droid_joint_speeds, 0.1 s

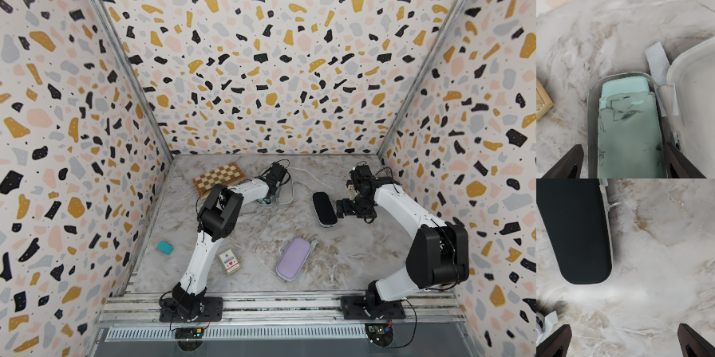R joints 6 88 66 -59 0 7, 296 -271 121, 16 1 -99, 0 -100 -1, 91. L joints -35 134 98 -21 -26 -10, 504 49 40, 66 7 -75, -18 -95 -25, 69. Camera -145 62 870, 64 -2 -77, -1 -100 1

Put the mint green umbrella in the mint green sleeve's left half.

[0.00, 0.00, 0.00, 0.00, 0.00, 0.00, 0.03, -0.14, 0.05, 0.70, -0.79, -0.19, -0.09, 0.20]
